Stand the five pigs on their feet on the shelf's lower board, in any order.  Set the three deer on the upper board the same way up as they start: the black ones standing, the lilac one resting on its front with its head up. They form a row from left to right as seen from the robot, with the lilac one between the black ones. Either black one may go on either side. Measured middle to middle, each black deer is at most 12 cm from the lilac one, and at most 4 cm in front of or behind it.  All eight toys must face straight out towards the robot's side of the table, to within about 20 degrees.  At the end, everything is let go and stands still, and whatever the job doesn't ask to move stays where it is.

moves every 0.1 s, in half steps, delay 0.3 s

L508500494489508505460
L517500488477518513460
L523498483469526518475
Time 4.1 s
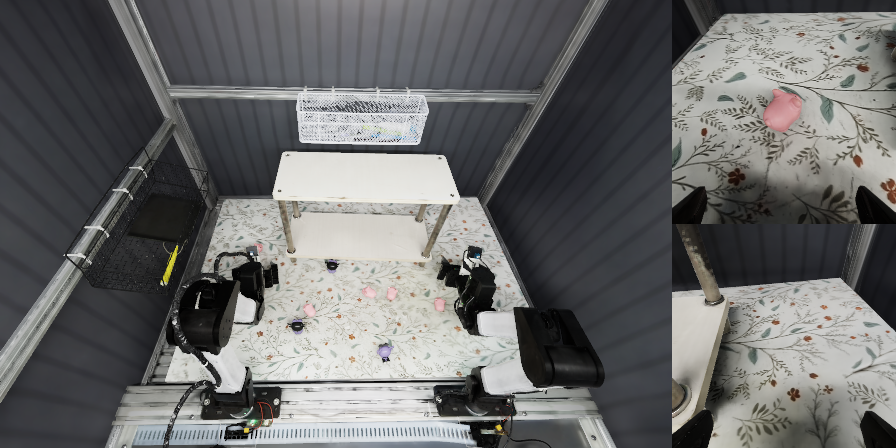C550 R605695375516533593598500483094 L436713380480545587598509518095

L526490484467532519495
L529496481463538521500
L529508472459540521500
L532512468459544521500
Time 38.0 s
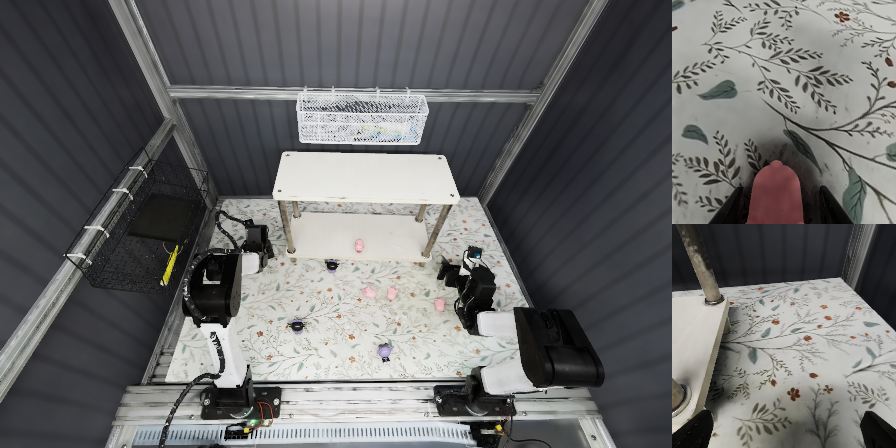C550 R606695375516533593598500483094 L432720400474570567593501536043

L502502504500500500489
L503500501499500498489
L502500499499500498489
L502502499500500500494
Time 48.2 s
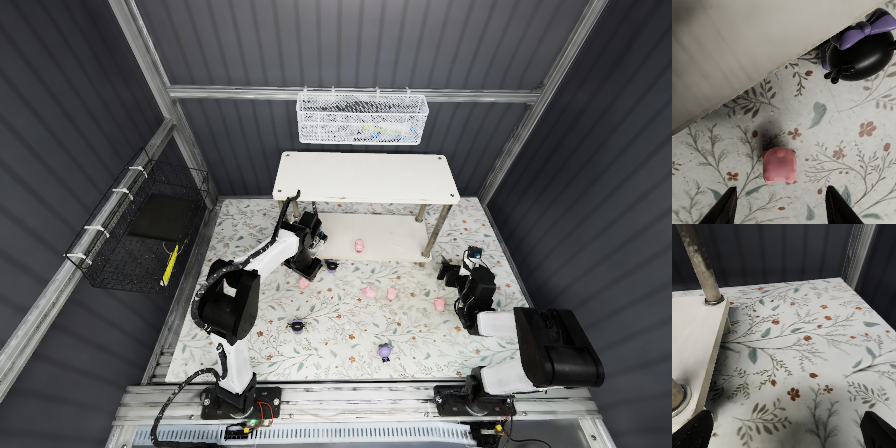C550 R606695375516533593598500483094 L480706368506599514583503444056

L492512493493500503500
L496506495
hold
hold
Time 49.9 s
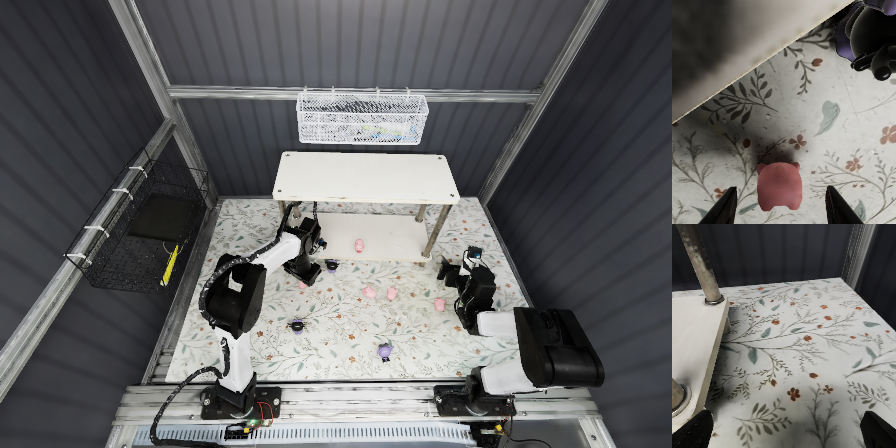C550 R606695375516533593598500483094 L479715367505600508582501442056

L498518496499500498495
L497518493499500498494
L498516495500500500494
L498512495498500501494
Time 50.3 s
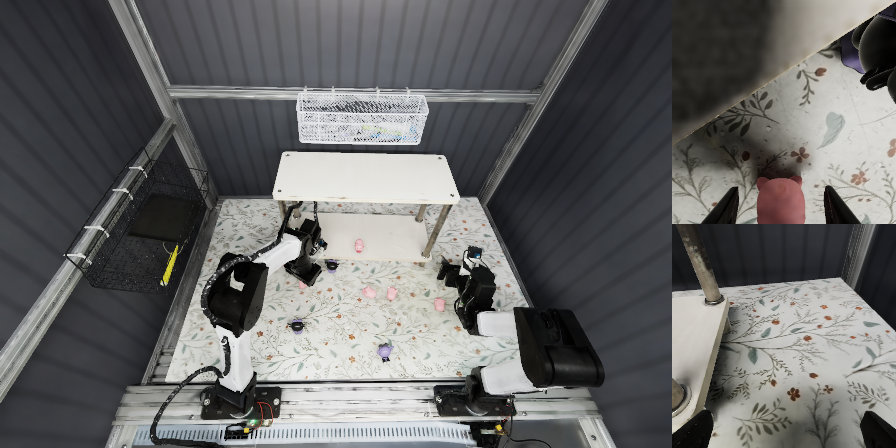C550 R606695375516533593598500483094 L479716368505599509582501442052

L500504500500500500494
L500502500500500500494
L500502500500500500494
L499502498500500500494
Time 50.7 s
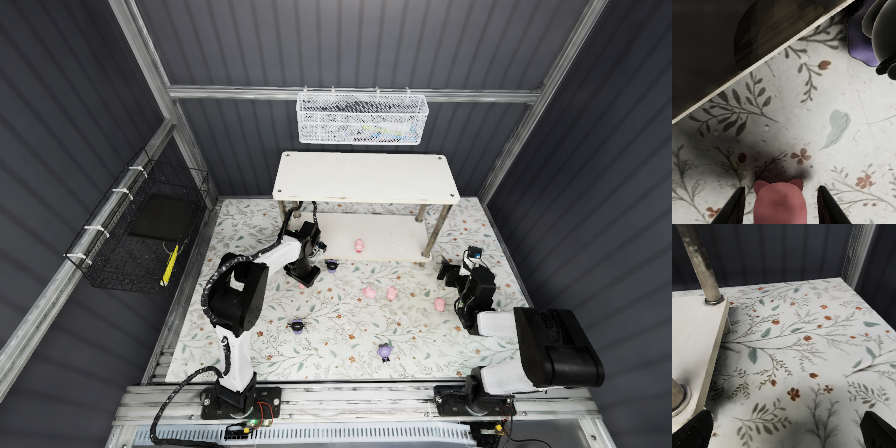C550 R606695375516533593598500483094 L478718367505599509582501442044

L499502498498500501494
L499502498498500501494
L499500498498500501494
L499498498500500500494
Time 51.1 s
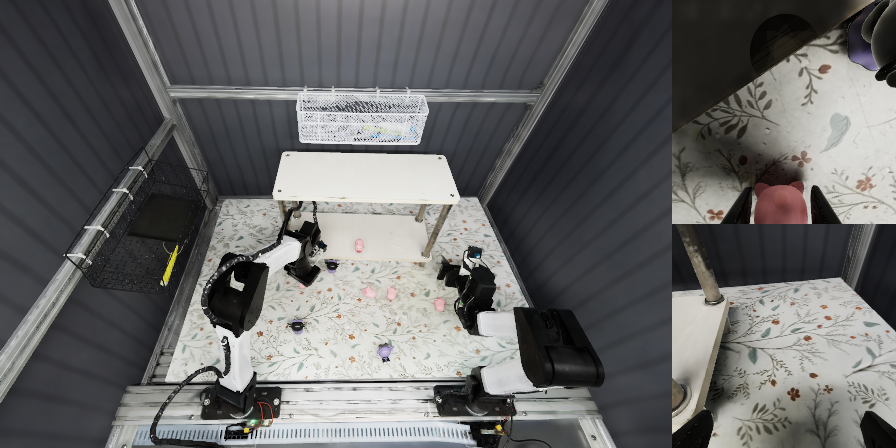C550 R606695375516533593598500483094 L479718367505599510582501442036

L500498500500500500494
L499498498500500500494
L499498498500500500495
L500498500500500500495
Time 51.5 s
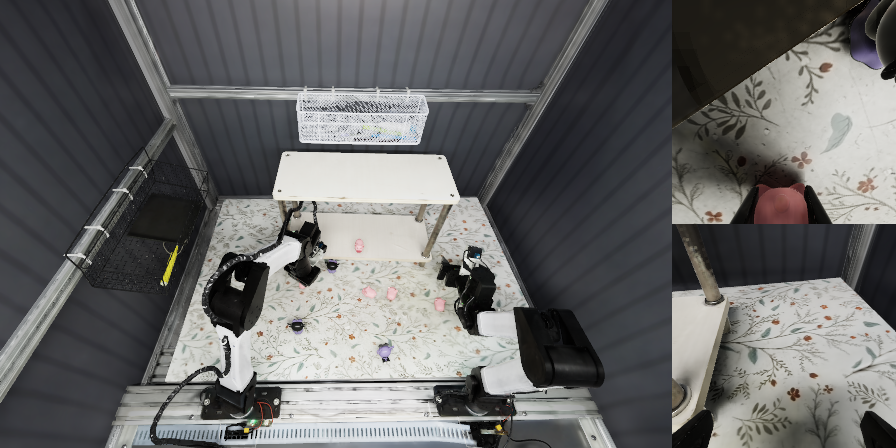C550 R606695375516533593598500483094 L479719367505599509582501442028

L499486498500500500507
L499476498
L503460503506506495500
L509444509515512489500
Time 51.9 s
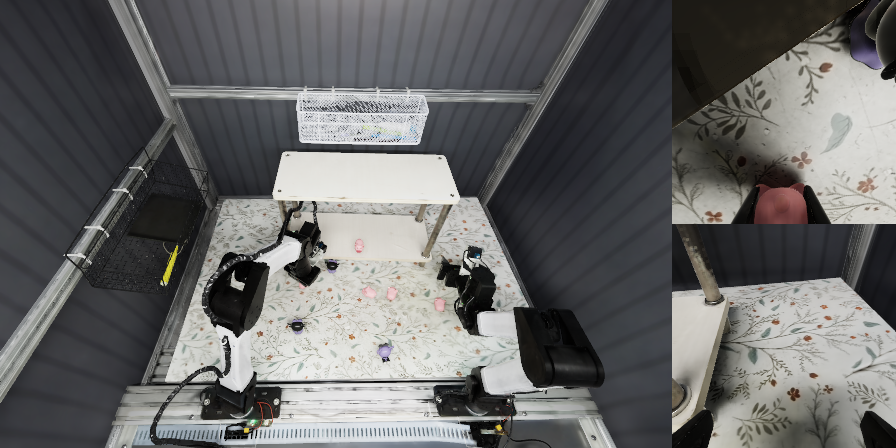C550 R606695375516533593598500483094 L478719367505599509582501442028

L516442517527520481500
L520444520535526475500
L523458518537530470500
L529468524538532467500
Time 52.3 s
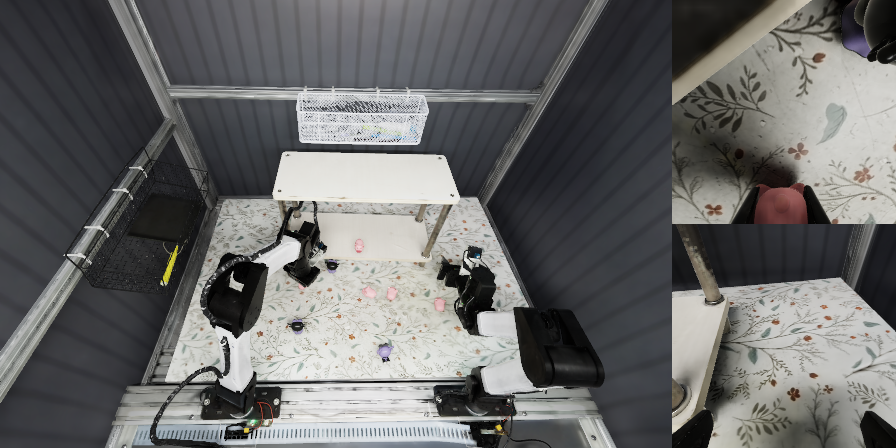C550 R606695375516533593598500483094 L479715367508599510579500439028

L534472531540534462500
L539472533544534461500
L541468532546536457500
L543464531546536455500
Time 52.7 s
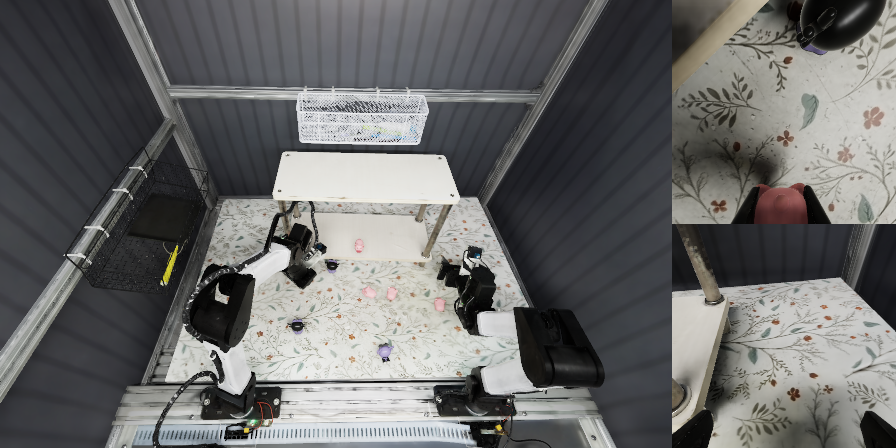C550 R606695375516533593598500483094 L480714365522596519570498429028

L542458529546536451500
L543456527546536451500
L541452519545538449500
L540448515544538447500
